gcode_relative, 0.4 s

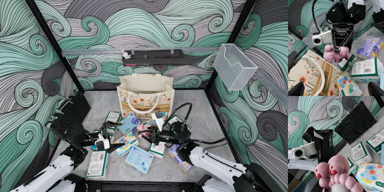R 213 -11 242, 18 98 -1, 68 -13 -72, 37. L 198 88 245, 18 -98 -1, -70 -12 -70, 94. Camera -65 -48 802, 68 4 -73, 2 -100 -4

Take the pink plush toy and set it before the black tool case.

T1 G91 G1 X-0.5 Y-0.4 Z0.1 A0.0 B0.0 C0.0 S0.0
T2 G91 G1 X-0.5 Y-0.3 Z-0.2 A0.0 B0.1 C-0.2 S93.8
